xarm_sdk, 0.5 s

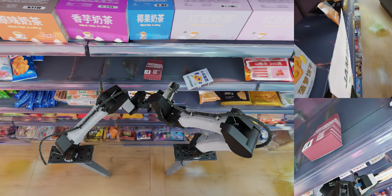R 279 -143 360, 91 -2 -42, -25 -83 -50, 11. L 341 -170 90, 10 -93 -35, -98 -4 -17, 20. Camera -181 -45 1111, 49 -3 -87, -2 -100 2
right.set_servo_cartesian([279.1, -143.1, 360.2, -129.9, -49.2, -59.0])
right.set_gripper_position(99)
left.set_servo_cartesian([340.6, -170.4, 89.7, -153.6, -66.9, -112.1])
left.set_gripper_position(182)

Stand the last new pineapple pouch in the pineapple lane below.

right.set_servo_cartesian([370.9, -115.1, 410.3, -110.5, -8.5, -80.7])
right.set_gripper_position(47)
left.set_servo_cartesian([341.0, -170.1, 89.7, -153.5, -66.9, -112.1])
left.set_gripper_position(80)
